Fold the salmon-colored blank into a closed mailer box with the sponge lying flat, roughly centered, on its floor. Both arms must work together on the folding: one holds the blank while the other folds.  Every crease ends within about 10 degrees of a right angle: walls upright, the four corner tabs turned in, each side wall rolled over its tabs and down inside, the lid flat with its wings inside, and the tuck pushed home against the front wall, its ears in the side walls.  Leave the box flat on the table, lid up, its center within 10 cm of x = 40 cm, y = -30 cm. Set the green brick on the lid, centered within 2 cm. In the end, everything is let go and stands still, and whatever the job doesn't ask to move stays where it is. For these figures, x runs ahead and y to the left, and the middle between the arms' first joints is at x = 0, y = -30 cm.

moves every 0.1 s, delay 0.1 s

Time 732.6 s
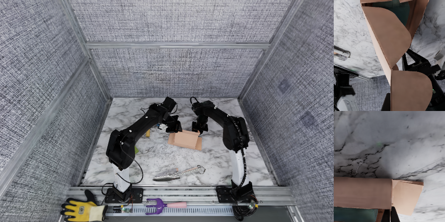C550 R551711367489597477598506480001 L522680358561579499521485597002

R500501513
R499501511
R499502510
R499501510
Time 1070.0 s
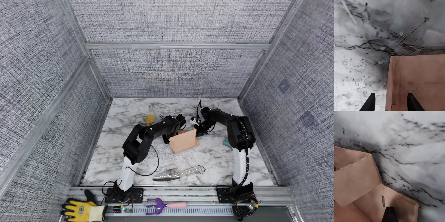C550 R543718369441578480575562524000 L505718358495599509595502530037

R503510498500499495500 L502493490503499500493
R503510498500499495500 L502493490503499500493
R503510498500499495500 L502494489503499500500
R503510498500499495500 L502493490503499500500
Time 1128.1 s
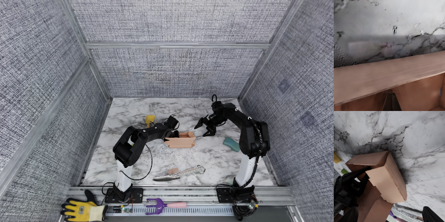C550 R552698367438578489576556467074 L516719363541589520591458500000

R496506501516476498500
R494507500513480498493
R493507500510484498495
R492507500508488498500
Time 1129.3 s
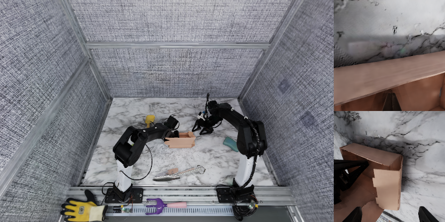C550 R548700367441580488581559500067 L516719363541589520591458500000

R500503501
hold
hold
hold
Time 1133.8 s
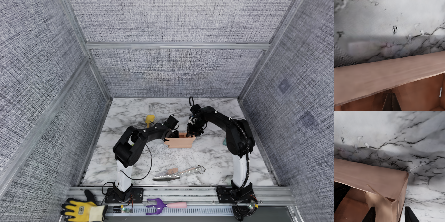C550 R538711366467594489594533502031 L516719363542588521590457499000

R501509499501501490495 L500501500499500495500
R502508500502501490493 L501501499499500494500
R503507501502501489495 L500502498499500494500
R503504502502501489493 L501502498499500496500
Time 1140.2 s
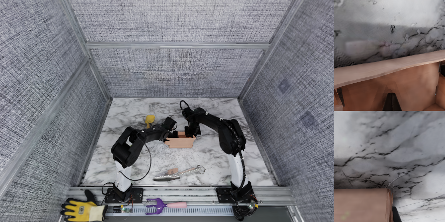C550 R541718367498600493600502501004 L517719363548585520587451499000

R498489495 L498502500
R497490497 L498502500
R497491498 L498502500
R497491498 L497502500
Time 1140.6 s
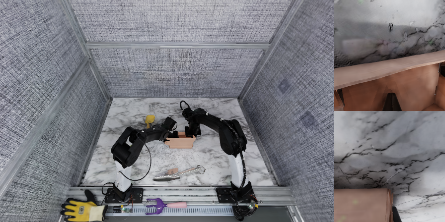C550 R542717366499600494600501500004 L517718363549585519587450499000

R497493498 L497503501
R497495498 L494492502498499506500
R497496499 L492480502498499511500
R497497499 L488471505497500516500
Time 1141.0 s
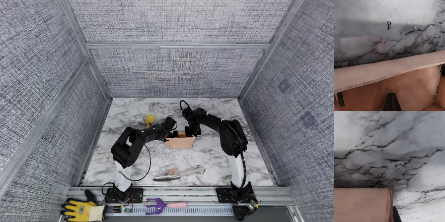C550 R541715365499600495600501503004 L516717361547587516588452501000

L485468509498501518500
R502505502 L485468512499502516500
R504509503499502498497 L490474511501502511500
R504510504500502497497 L493473512503503507500
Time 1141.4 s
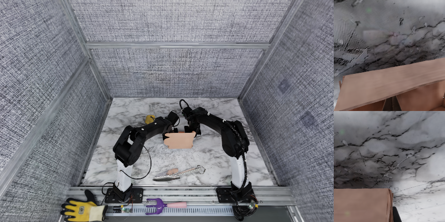C550 R540713364495600493600505504004 L511713361529595508595471504000

R504509505500502497497 L497470515505503504500
R503509505500502497497 L501468519506503502500
R503509504500502497497 L504470520508502499500
R504510502500502497497 L504471520508502498500
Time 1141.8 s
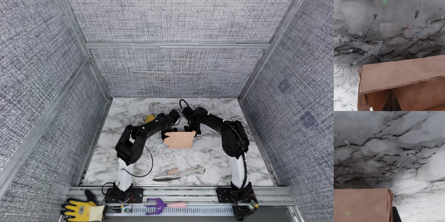C550 R539713365495600494600505504004 L509711360521598503598479503000

R504509501500501497497 L504472521508501498500
R503506501 L505469524509501498500
R502504500 L505468525509501497500
R502503499 L504470524509501497500
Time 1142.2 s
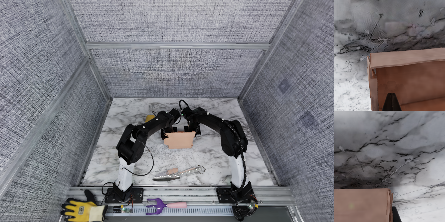C550 R540714365497600495600503503004 L507709360516599501599483503000

R502502498 L505473523509501496500
R501502498 L507476522509501495500
R501502497 L508477521509501494500
R501501498 L510477522510501493500
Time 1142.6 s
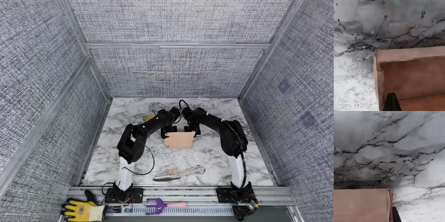C550 R540715365498600494600502503004 L506708360514599500599486502000

L510476523510501493500
L510479521510500493500
L508484515508500495500
L505489508505500496500
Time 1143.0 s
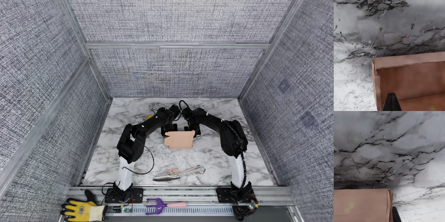C550 R540715365498600494600502503004 L508705365518598505598482501000

L503490505504500498500
L502491503503500498500
L502492502
L501493501
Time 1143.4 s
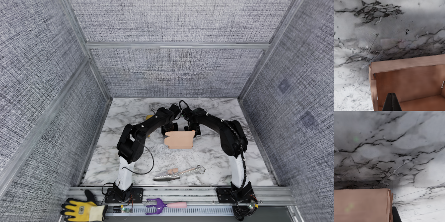C550 R540715365498600494600502503004 L508703366519598508598480501000

L501496500
hold
hold
hold
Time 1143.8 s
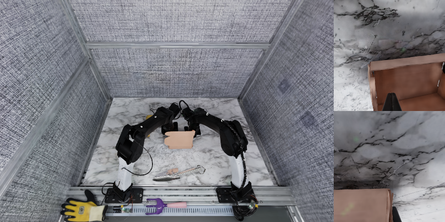C550 R540715365498600494600502503004 L509702366520598509598480500000

L495493503498492500500
L490485506497484500500
L485478508496477500514
L480478506494472501506
L479478502492471502507
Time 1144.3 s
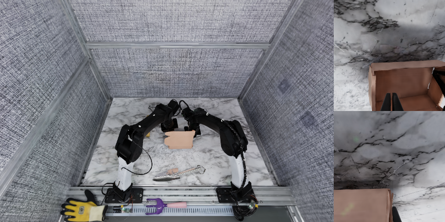C550 R540715365498600494600502503004 L507695370521597513596477515009

L480477499491470502500
L482477495490470502512
L482480491489469502508
L483483487488469502513
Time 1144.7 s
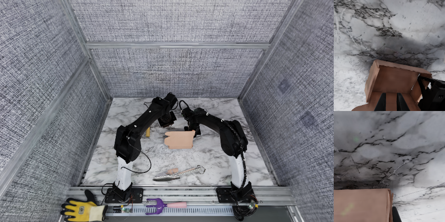C550 R540715365498600494600502503004 L504683373520597516588475541017

L484485485488469503509
L486485484488468503513
L487485483488468503508
L491491477487468503512
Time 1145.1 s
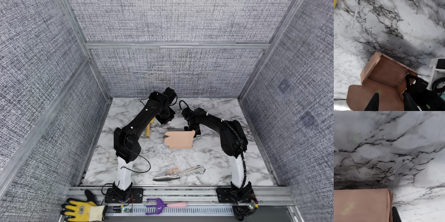C550 R540715365498600494600502503004 L501672371518597518572475564033

L494497471486469504508
L498507468485470505513
L502509468487474504509
L503510471489477503505
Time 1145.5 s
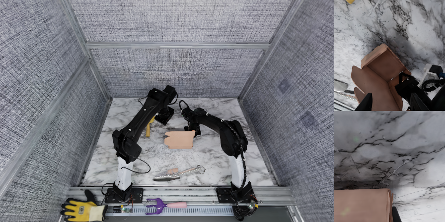C550 R540715365498600494600502503004 L501668365513598515552481583049

L499509478491483503500
L497508480493485503500
L497507481494488504500
L499508480494489504500
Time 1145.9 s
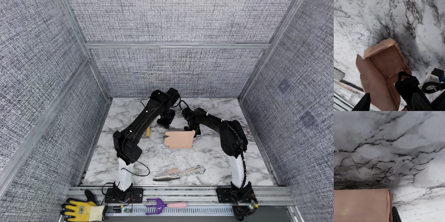C550 R540715365498600494600502503004 L501668361511598513540483590049

L500508481494489503500
L499509481493489503500
L499509482493489503500
L499508484494491504500
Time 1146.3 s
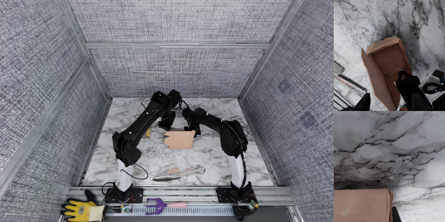C550 R540715365498600494600502503004 L503668359511599513531484594049

L498509485494494504500
L496509488495496504500
L495509489495497504500
L495509490495498504500
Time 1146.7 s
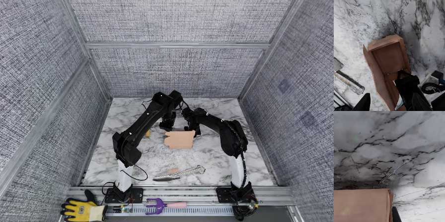C550 R540715365498600494600502503004 L503668357510599513528485595049

L496509490495499504500
L497508491495499504500
L498505493497500503500
L499504496
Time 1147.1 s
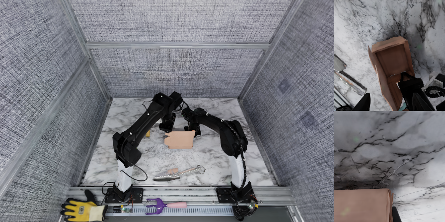C550 R540715365498600494600502503004 L502669355508599510527488596049

L499503499
L499502500
hold
hold
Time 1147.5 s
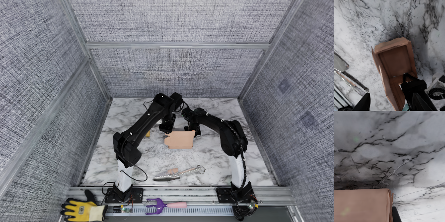C550 R540715365498600494600502503004 L502670355507599509527489596049

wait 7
L501503516501499499500
L502504531502498498500
L503505534503498497500
L505512538502499496481
L509517536500500495481
L513514533501501494489
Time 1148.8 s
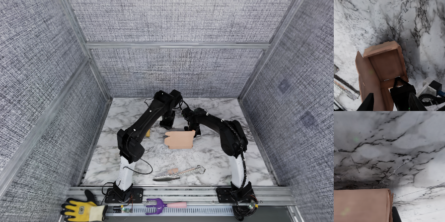C550 R540715365498600494600502503004 L503673365507599511524488596031

L514524529498502492484
L513531523495502490485
L512531520494502489492
L513539515491502491484
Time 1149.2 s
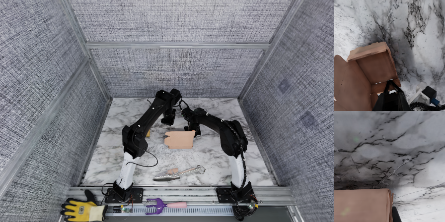C550 R540715365498600494600502503004 L505681371512599507523490597016

L515544509489502493484
L515540504490502494500
L514541496488501495500
L513540491487501495500
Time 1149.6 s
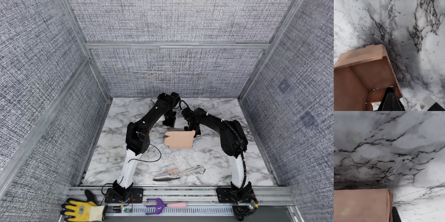C550 R540715365498600494600502503004 L508694372515599496524500597000

L511531492490501495500
L511531488490500496500
L511528486491500496500
L511523487493500496500
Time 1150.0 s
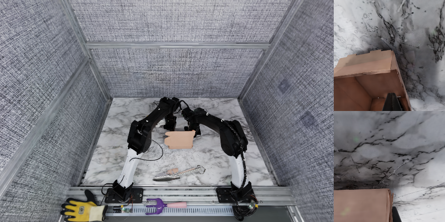C550 R540715365498600494600502503004 L509703369516598486524510597000

L510522491495500496500
L511520494496500496500
L511518495497500496500
L511514496497499496500
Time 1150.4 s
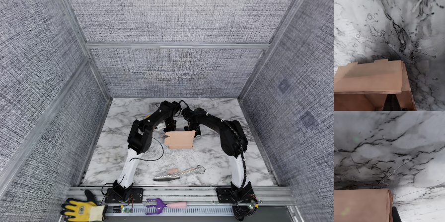C550 R540715365498600494600502503004 L509708367516597483524513596000

L509514496497499497500
L509514497497499497500
L508515497497499497500
L507516497497499497500
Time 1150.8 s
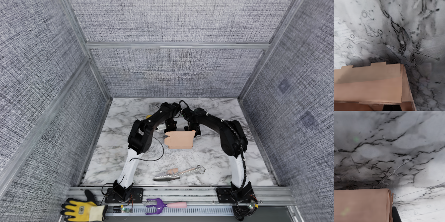C550 R540715365498600494600502503004 L510711367517597483525512596000

L507516497497499498500
L507514497497499498500
L506511497497499498500
L505510496497499499500
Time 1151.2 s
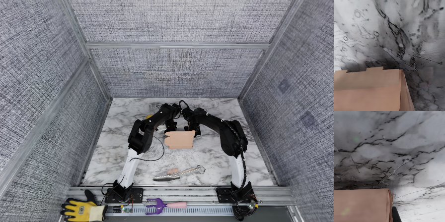C550 R540715365498600494600502503004 L511713367518597483525512596000

L504508496497499499500
L504508496497499499500
L504508496497499499500
L504508496497499499500
L504507497497499499500
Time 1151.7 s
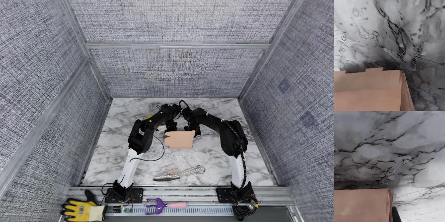C550 R540715365498600494600502502004 L511714366519597483525513596000

L503505498
L501503500
hold
hold
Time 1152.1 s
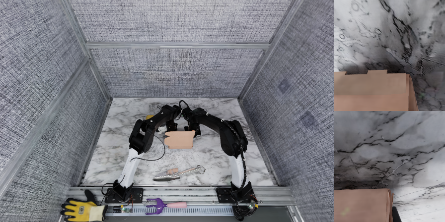C550 R540715365498600494600502502004 L512715365519596480524515596000

hold
L499502501
L498505501
L497508501
L496510500
L496508500
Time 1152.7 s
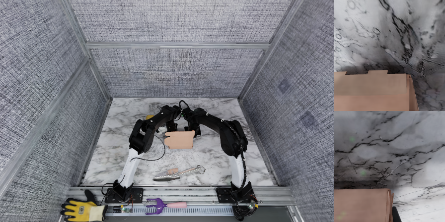C550 R541716365499600494600501502004 L513717365521596480524515596000

R497498501 L495507501
R496498502 L494506501
R496498502 L494507501
R496498502 L494508501
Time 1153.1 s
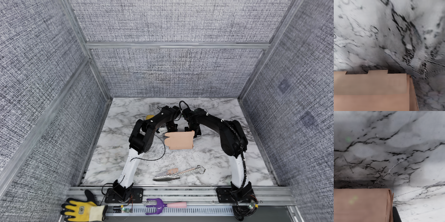C550 R541716364500600494600500502004 L513717365522595480525515596000

R496498502 L494507501501501503500
R496498502 L493507501501501503500
R496498502 L493507501501500503500
R496498502 L493507501501501503500
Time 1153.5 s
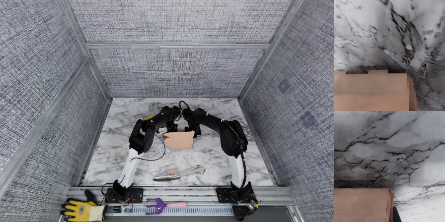C550 R542716364500600494600500502004 L513718365522595480525515596000

R495498502 L492506500501501503500
R493498502 L490505500501500503500
R492498502 L489504500500500503500
R492498503 L487504500500500503500
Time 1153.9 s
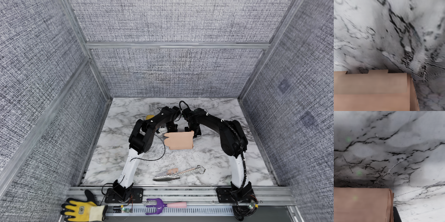C550 R542716364500600493600500502004 L513718365523595481525514596000

R493498503 L487504500500500504500
R493498503 L488504499500500504500
R493498503 L488504500500500504500
R493498503 L488504500500500504500
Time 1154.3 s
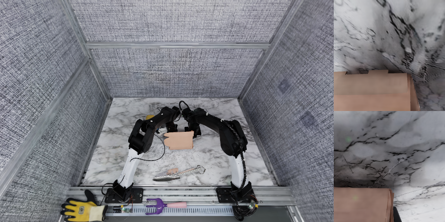C550 R541716364500600493600500502004 L513718365523595481525513596000

R493498503 L488504500500500504500
R494498503 L488504500500500504500
R494498503 L488504500500501504500
R495498503 L489504500500501504500
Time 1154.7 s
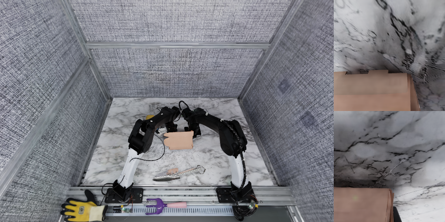C550 R541716364500600493600500502004 L513718365523595481524513596000

R495498503 L489504500500501504500
R496498503 L490504500500501504500
R496498503 L490504499500501504500
R496498503 L491504499500500504500
R497498502 L491504499500500504500
R497499502 L491504499499501504500
R498499502 L491504499499501504500
R498499502 L491504499499501504500
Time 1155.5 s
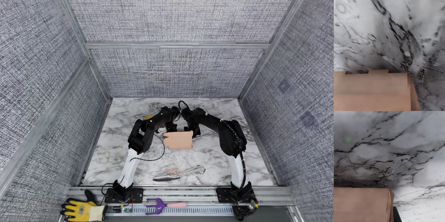C550 R540716365500600494600500502004 L512718365523596481524513596000

R498499502 L492504499499501503500
R498499502 L492504498499501503500
R499499501 L492504498499501503500
R499499501 L492504498499501503500
R499499501 L492504498499501503500
L493504498499501503500
L493504497499501504500
L493504498499501504500
R501499501 L494504498499501503500
R504499501 L496504497499501503500
R504499500500501501522 L498504497499501503500
R503499500500500501522 L499503497499501503500
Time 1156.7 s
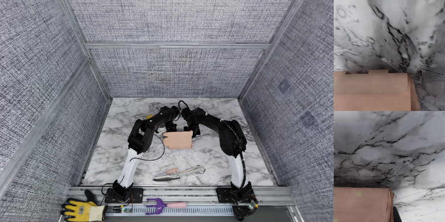C550 R539715365496600494600504502009 L511718366522596482524513596000

R507500498499500498517 L500503497
R519507492497500491500 L500501498
R525513489495500487500 L499501498
R527515487495500486500 L500501498
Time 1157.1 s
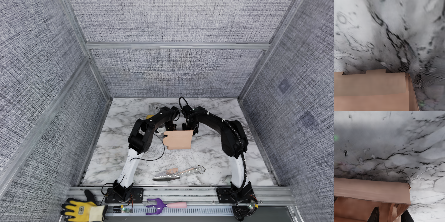C550 R533712368486599498599514502025 L511719366521596482524513596000

R527515487495500486500 L500500498
R525515487495500486500 L500501498
R523513489496500488500 L500501498
R517509494497500490500 L500501498
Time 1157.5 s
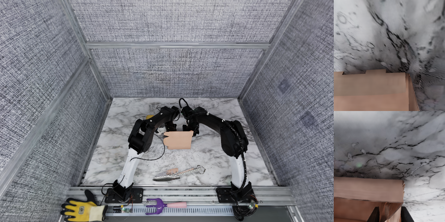C550 R537713366491599495600509502025 L511719366521596481524514596000

R512507497499500493500 L500500498
R508506499499500495500 L500500498
R505505500500500497500 L500500498
R503505500 L500501498
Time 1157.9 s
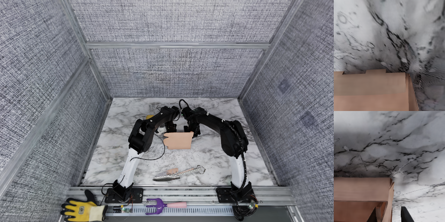C550 R539714365496600495600504502025 L511719366520596481524514596000

R501505500 L500501498
R500504500
R499503500 L500500498
hold
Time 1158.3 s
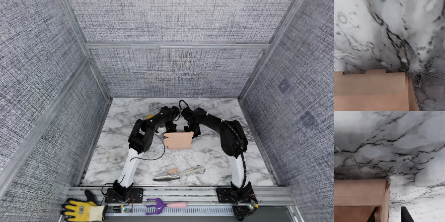C550 R540715365498600494600502502025 L511719366520596481524514596000

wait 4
R497500500 L497501498
R495499500 L496501498
R493499500 L494501498
R491499500 L492501497
R491498501 L490501497
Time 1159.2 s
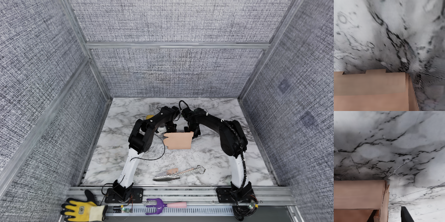C550 R540716365498600494600502502025 L511719366520596481524513596000

R490497502 L489501496
R490495502 L489501496
R490494503 L490501496
R490493503 L490501496
